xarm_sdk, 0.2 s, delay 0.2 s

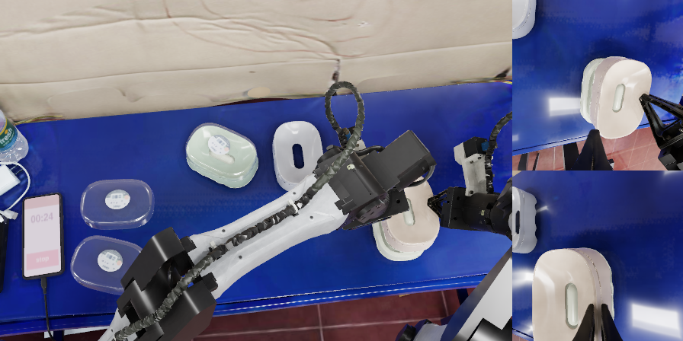R 256 -345 71, 47 36 -81, -2 -91 -41, 8. L 245 -229 124, 20 -36 -91, 10 -92 38, 0. Camera -27 -8 932, 40 -4 -92, -10 -100 0
right.set_servo_cartesian([256.0, -345.0, 70.9, -153.0, -24.6, -13.4])
right.set_gripper_position(76)
left.set_servo_cartesian([245.2, -229.1, 124.1, 157.3, -8.6, 9.8])
left.set_gripper_position(0)

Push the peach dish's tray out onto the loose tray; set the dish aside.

right.set_servo_cartesian([254.3, -338.3, 71.6, -149.7, -24.2, -14.2])
right.set_gripper_position(27)
left.set_servo_cartesian([242.2, -257.0, 111.6, 155.9, -8.3, 4.4])
